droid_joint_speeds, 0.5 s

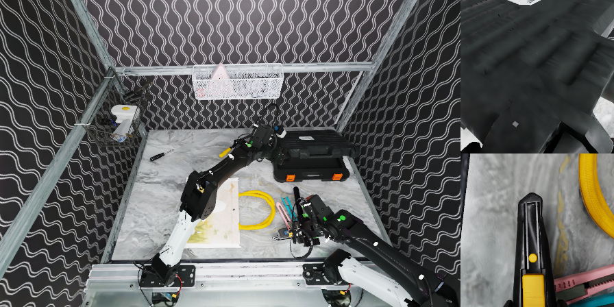R joints 33 49 32 -54 -14 -65, 126 -175 71, 13 37 -92, 97 13 19, 30. L joints -40 136 125 -28 21 -11, 445 -162 165, 31 -74 -60, -71 -60 36, 80. Camera -121 56 902, 61 1 -79, -1 -100 -2

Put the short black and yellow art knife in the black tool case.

[-0.44, -0.23, -0.12, 0.18, 0.12, -0.35, 0.84, 0.00, -0.02, -0.05, 0.05, 0.00, 0.00, 0.38]
